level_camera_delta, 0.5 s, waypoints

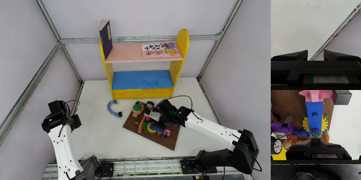R 107 732 346, -45 86 22, -44 0 -90, 22. L -362 659 303, -23 91 36, -86 -2 -50, 30. Camera 877, -1 76 65, 100 2 0

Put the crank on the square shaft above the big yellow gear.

R500510499500501499488 L500499500500499500501
